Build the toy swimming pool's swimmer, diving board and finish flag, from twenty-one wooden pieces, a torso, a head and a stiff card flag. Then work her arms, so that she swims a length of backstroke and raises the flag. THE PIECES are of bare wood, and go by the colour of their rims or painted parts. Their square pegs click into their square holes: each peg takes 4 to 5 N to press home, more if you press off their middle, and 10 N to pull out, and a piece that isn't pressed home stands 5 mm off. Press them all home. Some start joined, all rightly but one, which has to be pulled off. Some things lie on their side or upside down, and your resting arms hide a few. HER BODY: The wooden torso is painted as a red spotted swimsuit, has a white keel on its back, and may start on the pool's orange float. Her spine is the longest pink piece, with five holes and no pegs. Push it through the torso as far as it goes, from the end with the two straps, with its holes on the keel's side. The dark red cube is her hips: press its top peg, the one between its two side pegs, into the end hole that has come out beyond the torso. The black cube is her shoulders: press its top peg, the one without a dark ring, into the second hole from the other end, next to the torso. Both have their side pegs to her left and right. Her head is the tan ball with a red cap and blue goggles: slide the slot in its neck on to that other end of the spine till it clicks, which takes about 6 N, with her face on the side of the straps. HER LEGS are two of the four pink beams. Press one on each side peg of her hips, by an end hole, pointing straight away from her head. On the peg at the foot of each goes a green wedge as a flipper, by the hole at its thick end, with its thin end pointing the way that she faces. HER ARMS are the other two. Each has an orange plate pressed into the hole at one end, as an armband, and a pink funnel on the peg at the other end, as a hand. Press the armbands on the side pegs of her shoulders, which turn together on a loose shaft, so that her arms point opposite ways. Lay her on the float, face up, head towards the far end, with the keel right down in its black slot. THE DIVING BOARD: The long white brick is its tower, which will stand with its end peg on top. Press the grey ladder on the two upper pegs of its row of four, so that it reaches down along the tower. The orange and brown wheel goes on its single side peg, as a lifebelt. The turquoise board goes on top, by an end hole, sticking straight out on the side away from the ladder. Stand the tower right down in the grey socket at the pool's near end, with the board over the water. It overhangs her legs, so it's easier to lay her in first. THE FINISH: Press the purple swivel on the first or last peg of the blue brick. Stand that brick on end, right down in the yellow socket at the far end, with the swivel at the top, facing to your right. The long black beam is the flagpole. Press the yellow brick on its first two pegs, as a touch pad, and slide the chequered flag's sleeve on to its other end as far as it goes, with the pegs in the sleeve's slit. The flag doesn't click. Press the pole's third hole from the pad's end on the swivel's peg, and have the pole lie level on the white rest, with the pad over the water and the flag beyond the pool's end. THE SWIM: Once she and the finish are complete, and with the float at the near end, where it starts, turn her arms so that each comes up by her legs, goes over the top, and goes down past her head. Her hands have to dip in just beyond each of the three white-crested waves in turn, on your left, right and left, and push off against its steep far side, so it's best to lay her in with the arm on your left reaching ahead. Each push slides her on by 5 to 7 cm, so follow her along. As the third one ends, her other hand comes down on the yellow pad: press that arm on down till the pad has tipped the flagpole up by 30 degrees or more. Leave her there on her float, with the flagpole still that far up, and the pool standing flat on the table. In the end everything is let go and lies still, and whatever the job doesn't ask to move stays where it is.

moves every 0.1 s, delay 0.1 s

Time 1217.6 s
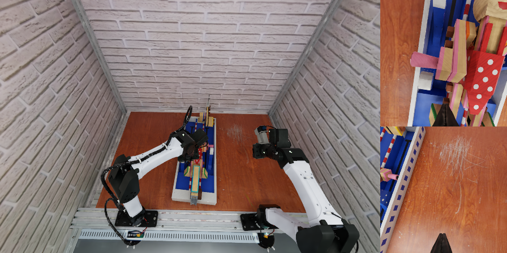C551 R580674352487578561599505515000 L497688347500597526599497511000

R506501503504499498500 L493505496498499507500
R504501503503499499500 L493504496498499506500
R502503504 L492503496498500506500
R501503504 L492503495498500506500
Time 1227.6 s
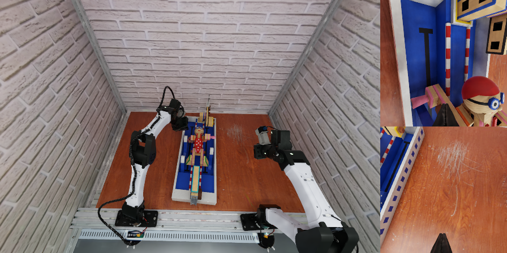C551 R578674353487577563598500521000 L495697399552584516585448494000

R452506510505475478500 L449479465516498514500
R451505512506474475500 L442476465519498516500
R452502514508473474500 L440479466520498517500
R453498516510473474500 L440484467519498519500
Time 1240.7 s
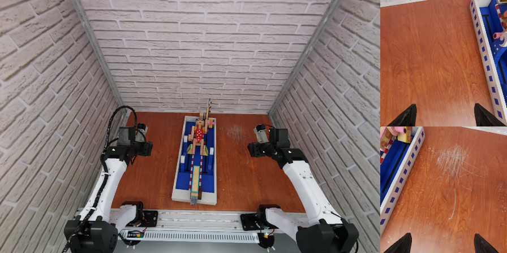C551 R581673355489576564598498519069 L441673357511578562598500482069

R503504493498503504500
R502503495499502503500
R500503496499501503500
R500503497
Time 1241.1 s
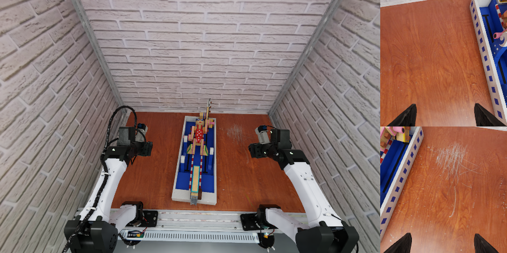C551 R582673353489576564599500517069 L441673357511578562598500482069

R500503498
R500503498
R500503498
R500503498
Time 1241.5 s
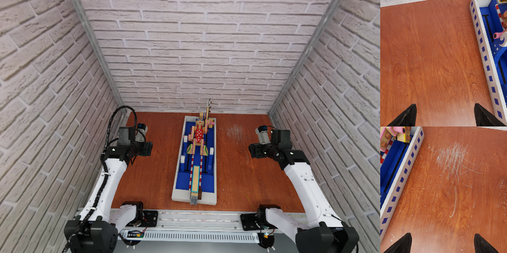C551 R582673353488576564599501517069 L441673357511578562598500482069

R500503498
R500503498
R500503498
R500503498
R499502499
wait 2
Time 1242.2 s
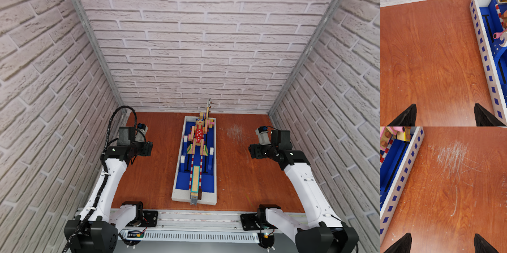C551 R582674353488576564599502517069 L441673357511578562598500482069

hold
R490501514499501506500 L511495504499508499500
R481503528498502511500 L521489509498517499500
R469504548497503518500 L534485514498527498500
R459498564499503523500 L546481516499535497500
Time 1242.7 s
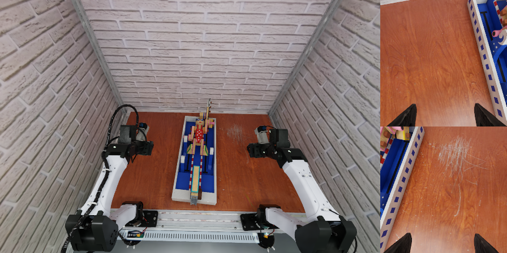C551 R579678357483579558599511513069 L444673360516580558596500473069

R454492572501504527500 L552485514498539496500
R452489574502504529500 L554491512497541495500
R451489573502504530460 L554496510497542495500
R450490572502504530460 L554499508497543494500
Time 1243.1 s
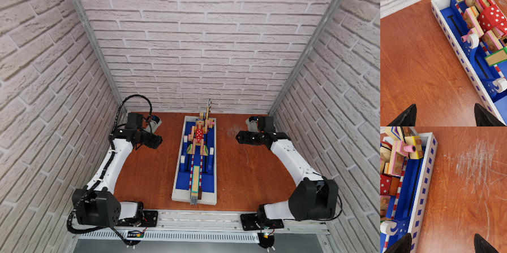C551 R567680378467576556593536507052 L459671367537581545580496441069

R449491571501504530460 L555501507497543494460
R449491571501504530469 L554503507497543494460
R450491569501504529478 L552507505497542494460
R452491567500503528500 L549509502497541493470
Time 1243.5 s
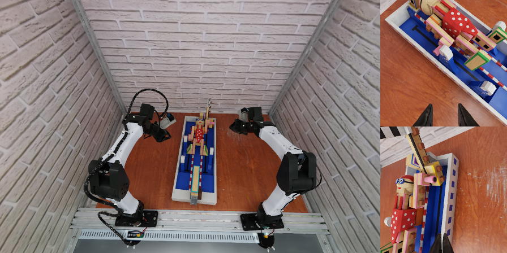C551 R554682399450566557580560500000 L474675373553581524551492414022

R457491558501502525500 L542510498496536493479
R462491550501502522500 L537509496496532493500
R469493539501501518500 L530506493496526494500
R473492534501501515500 L525505492496522494500
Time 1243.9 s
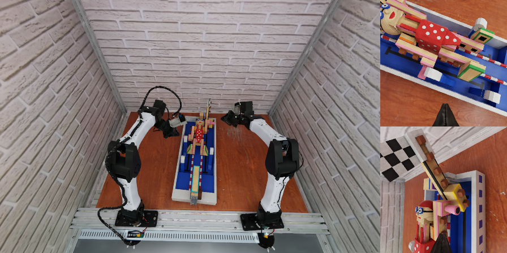C551 R544682414439555557565576495000 L485681377560580505522490403000

R477493528502500512500 L520503490496517495500
R480495524502500510500 L517503490495514495500
R482497520502499508500 L514502490495512495500
R483498518503499506500 L513501491495510495500
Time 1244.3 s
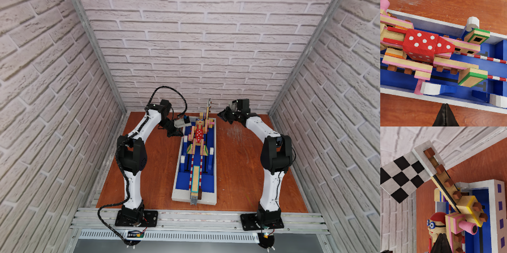C551 R540681420435549558556582493000 L490684378560580497508490401000

R485499515503499505500 L511500490495508495500
R487499513503499504500 L510499490495507495500
R488499513503499503500 L510497490495506495500
R488499513504499503500 L510497491495505496500
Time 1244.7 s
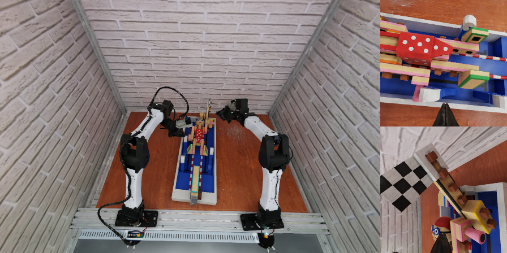C551 R539681422434547558553584492000 L491686378561579493502490401000

R489500511504498502500 L508497491495504496500
R490500509503498501500 L507496491494503496500
R491500508503498501500 L506496491494503496500
R491500507503498501500 L506495491495502496500
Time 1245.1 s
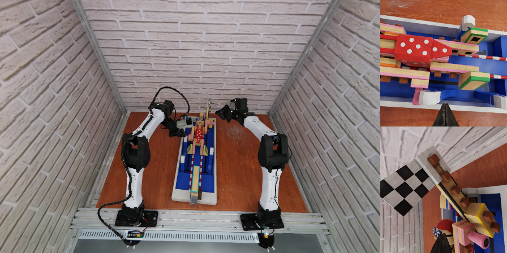C551 R538680424433546559552585493000 L492686378560579492500490401000

R491502506503498500500 L506496490495502496500
R492502506503498500500 L506495490495502496500
R492503507503498500500 L505496490495502496500
R492502507503498500500 L505495490495502496500
R492502507503499500500 L506496490495502496500
R492502507503499500500 L506495490494502496500
R492503507503499500500 L505495490494502496500
R492502507503498500500 L505495490494502496500
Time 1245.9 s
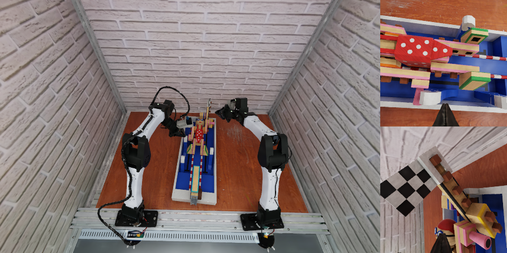C551 R538680424433545558551586492000 L492686378560579492500489401000

R492502507503498500500 L506496491495502496500
R492503507503498500500 L506496491495502496500
R492503507503499500500 L506496491495502496500
R492503507503499500500 L506496491495502496500
R492503507503499500500 L506496491495502496500
R492503507503498499500 L506496491495502496500
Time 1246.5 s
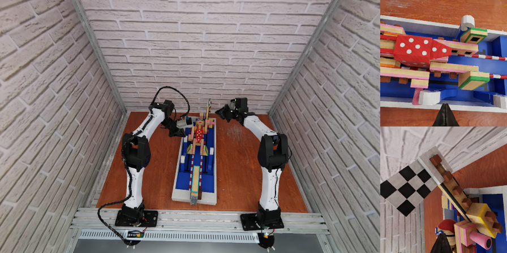C551 R538680424433545558551586492000 L492686378561579491500489401000

R492503507504498499500 L505496492495501496500
R493502506503499499500 L504497494497501497500
R495501505503499499500 L502498497
R496501505503499499500 L501499498
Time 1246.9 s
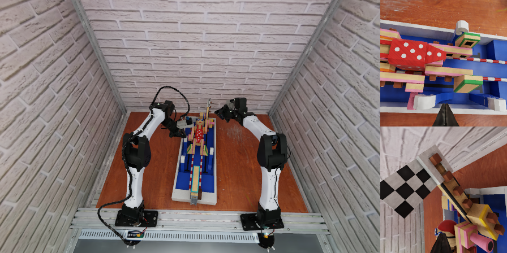C551 R537681424432545558551586493000 L493685376563577488498486401000

R496500505503499499500 L500499498
R496500505503499499500
R497500505503499499500
R494502507503499499500
R492503508504499500500
R490504510504498500500
R489505510503498500500
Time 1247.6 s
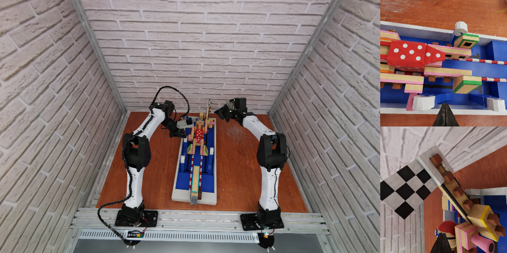C551 R536681425432545558551586493000 L493685376563577487498485401000

R488505510503498500500
R488504510503498500500
R488503509503498500500
R488503510503498500500
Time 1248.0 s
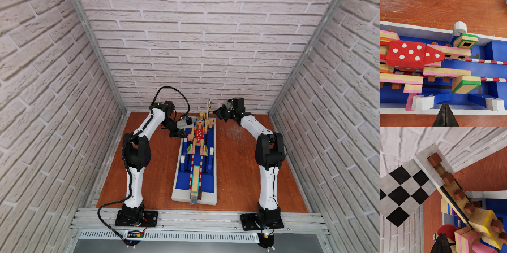C551 R534683427431544557551586494000 L493685376563576487498485401000

R491503508
R491504508
R490505508
R489505509
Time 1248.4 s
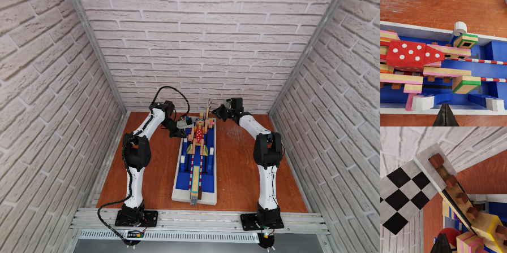C551 R532683428431544557551586495000 L493685376563576487498485401000

R488506510
R489507510
R490507510
R491508509
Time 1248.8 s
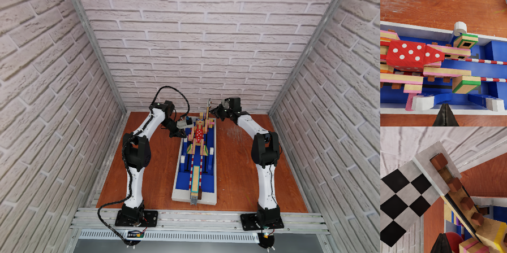C551 R529684430430543557550586496000 L493685376563576487498485401000

R491507510
R491507510
R494509511
R496511510
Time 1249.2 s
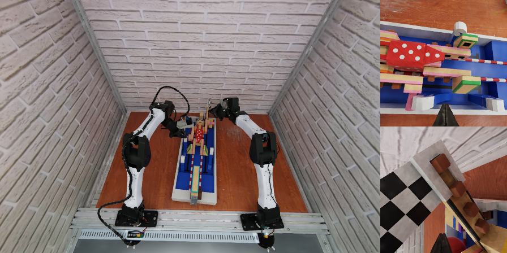C551 R527685431429543556550587497000 L493685376563576487498485401000

R498513511
R499513511
R499513511
R500511512
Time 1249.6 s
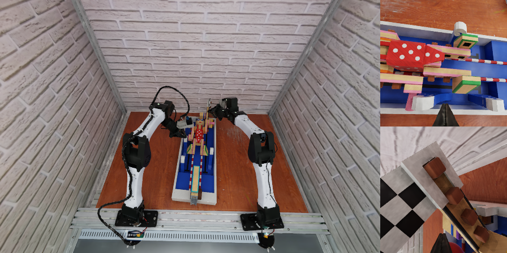C551 R527687433429543556550587497000 L493685376563576487498485401000

R500510512
R501510512
R502512511
R503514511
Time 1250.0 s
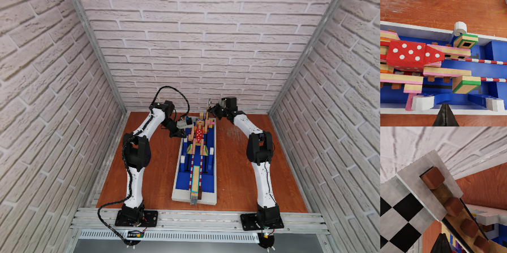C551 R526688436429542557550587498000 L493685376563576487498485401000

R503516511
R503517509
R503518508
R503519508
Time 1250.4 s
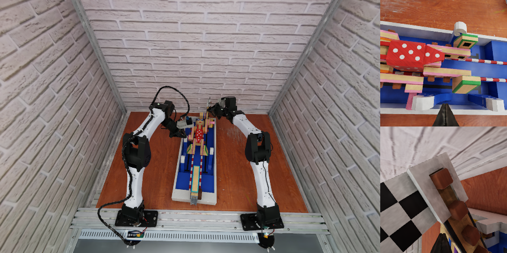C551 R526689438429541557550587499000 L493685376563576487498485401000

R504519508
R504520507
R503520506
R503520505
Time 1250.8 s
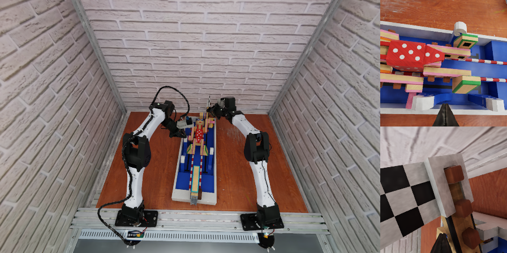C551 R526691439429541557550587499000 L493685376563576487498485401000

R503520505
R503519505
R503516505
R503515504
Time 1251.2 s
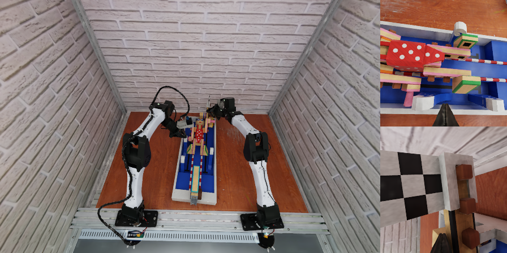C551 R525693439429542557550587498000 L493685376563576487498485401000

R503513504
R505511502
R507509501
R508507500
R510505499
R511503497
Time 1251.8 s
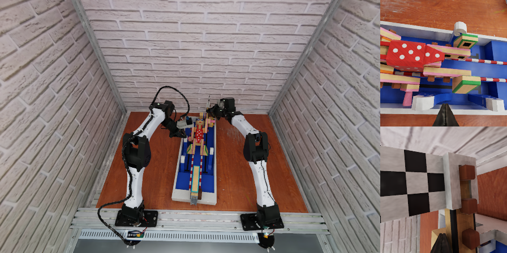C551 R525693439429541557549587499000 L493685376563576487498485401000

R513501496
R515499495498501497500
R514498496498501497500
R515496495499502497500
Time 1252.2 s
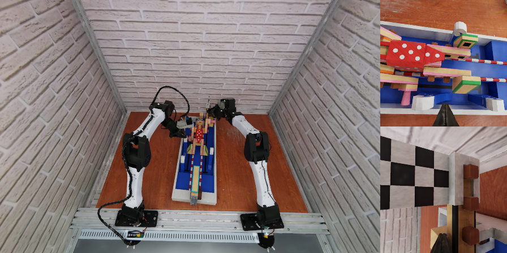C551 R526693439428541556549587499000 L493685376563576487498485401000

R516494494499502497500
R517492494499502497500
R516490496500502497500
R514488496501501497500
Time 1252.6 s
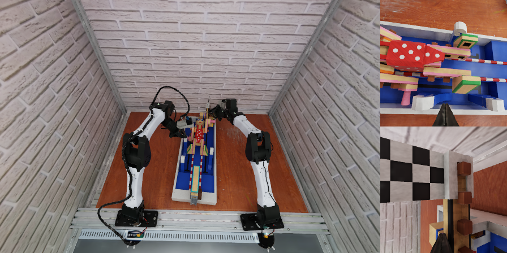C551 R529693437429543556549587496000 L493685376563576487498485401000

R513486495
R513484495502501498500
R513482495502501498500
R512479495503500498500
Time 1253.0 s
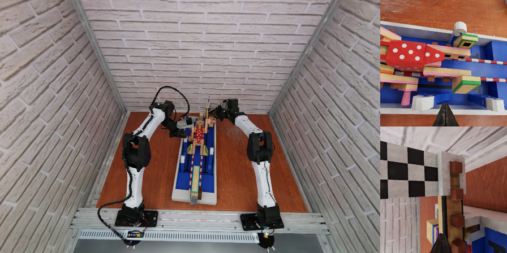C551 R531694436430545556550586494000 L493685376563576487498485401000

R511475495504500498500
R510474495505499498500
R508476496505499499500
R506480497504499499500
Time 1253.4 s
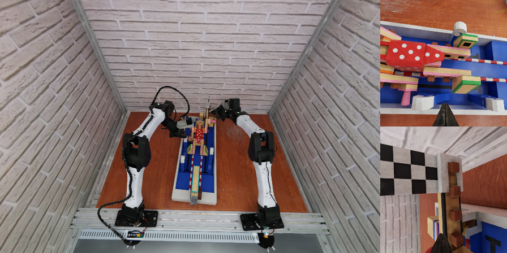C551 R533691435430545556550586494000 L493685376563576487498485401000

R505483497504499499500
R504484497504499499500
R504484497504499499500
R504482498504499499500
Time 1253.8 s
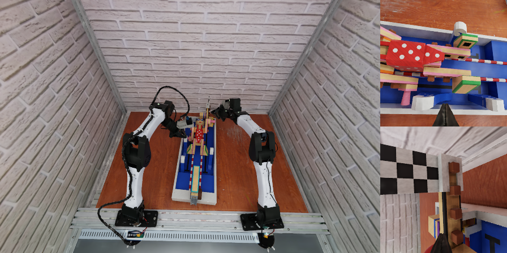C551 R533692435430545556550586493000 L493685376563576487498485401000

R503480499505499499500
R503480499505499499500
R504480499505499499500
R504480499505499499500
R504480499505499499500
R503480499505499499500
R503480499505499499500
R503481499504499499500
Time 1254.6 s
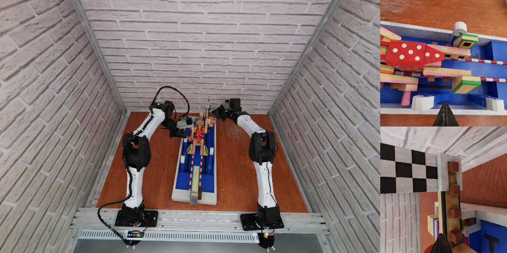C551 R533691435430545556551586494000 L493685376563576487498485401000

R503485499503500499500
R503487499503500499500
R503487500503500500500
R503487500503500500500
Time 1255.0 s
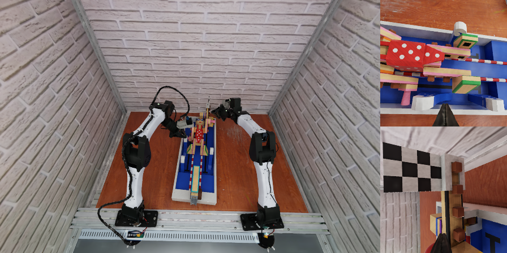C551 R533690434430545556551586494000 L493685376563576487498485401000

R503487500503500500500
R503487500503500500500
R503487500503500500500
R503488500503500500500
R501492500
R500498500
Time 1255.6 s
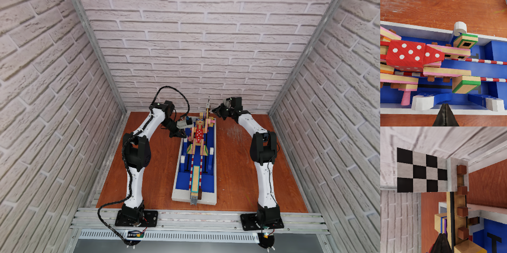C551 R534686434430543557551586496000 L493685376563576487498485401000

R499502500
R499504500
R499503500
R499503500
R499503500
R499502500
hold
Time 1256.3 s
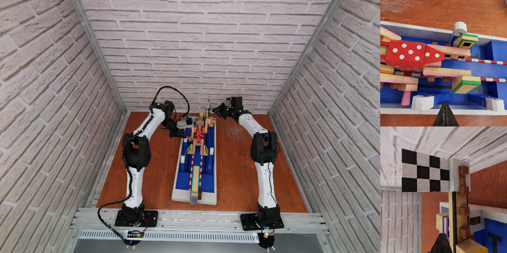C551 R534687434430544557551586496000 L493685376563576487498485401000

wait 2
L503500500500502502500
L506501500501504504500
L507502500501506506500
L507508499501505506500
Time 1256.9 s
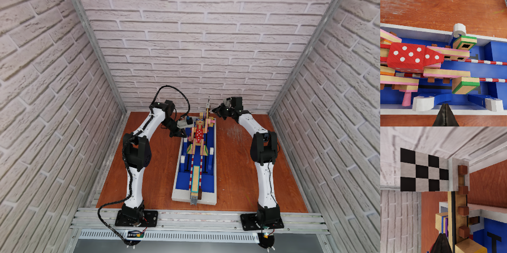C551 R534687434430544557551586496000 L495683376563577487495487401000

L504514498499503505500
L502517498498501505500
L502518499498500504500
L504518500499500504500
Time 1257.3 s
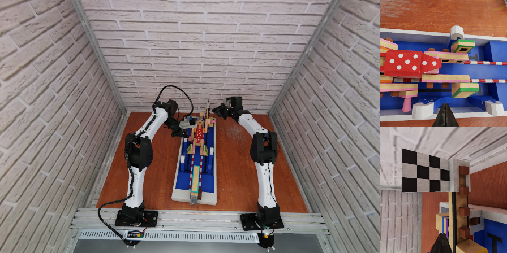C551 R534686434430543557551586497000 L497684375561578485493487401000

L504518501499500503500
L505515502500499503500
L503513503500499503500
L503513502500499503500
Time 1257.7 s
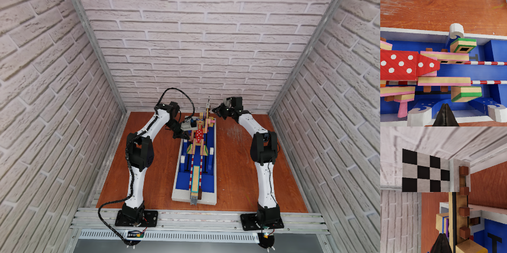C551 R534686434430543557551586497000 L498688374560578484492486401000

L504512502
L504514501500499503500
L505513502
L505512502
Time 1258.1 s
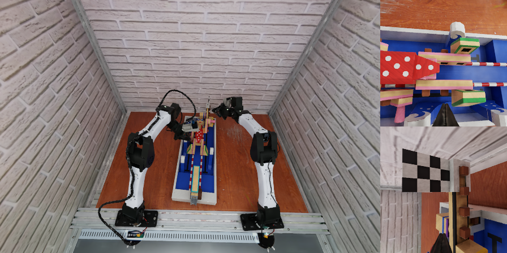C551 R534686434430543557551586497000 L500690373560578484492486401000

L505511502
L505512502
L503510502
L501507500
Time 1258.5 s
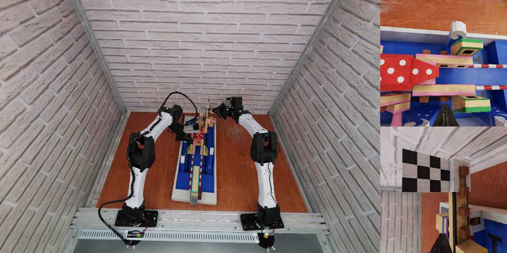C551 R534686434430543557551586497000 L501692373560578484492486401000

L499505497
L498503495
L499498494
L499492496503499501500
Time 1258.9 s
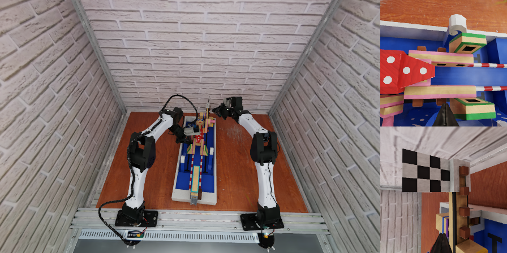C551 R534686434430543557551586497000 L501696371559579481492482402000

L500490497504499501500
L499491496504500501500
L499494493503500501500
L499494493503500501500
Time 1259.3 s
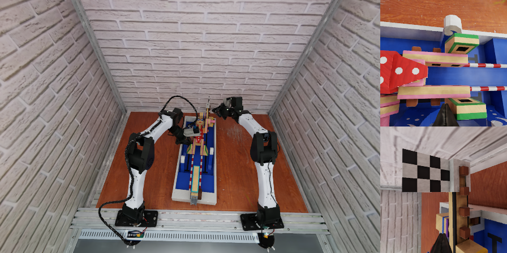C551 R534686434430543557551586497000 L501695369560578482492484402000

L499494494503500502500
L499494493
L499494492
L498494490
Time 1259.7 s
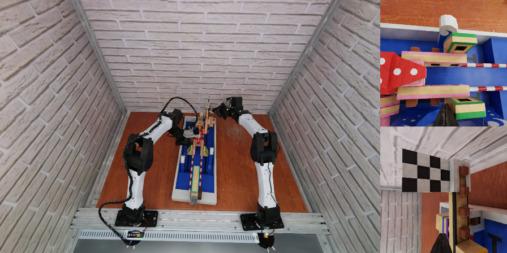C551 R534686434430543557551586497000 L501695367560579483491485401000

L498494490
L498494493
L499494493502500502500
L499495492
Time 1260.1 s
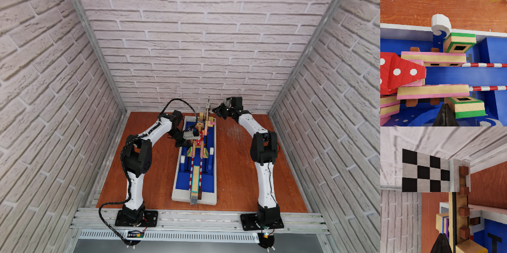C551 R534686434430543557551586497000 L501695365559579483491485401000

L498495490
L498495489501501502500
L498495492
L498496492
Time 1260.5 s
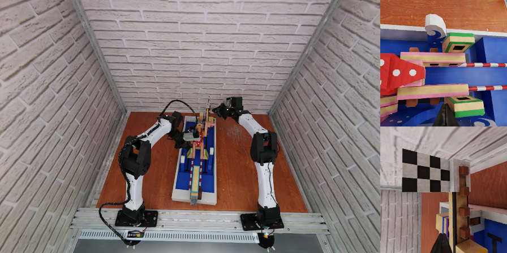C551 R534686434430543557551586497000 L501695362559579483490485402000

L498496490
L498496488
L498495488
L498495492
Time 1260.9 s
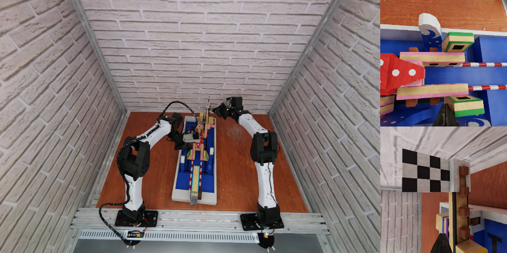C551 R534686434430543557551586497000 L500695359559579482490485402000

L498495492502500501500
L498495492
L498496490
L499496489501501502500
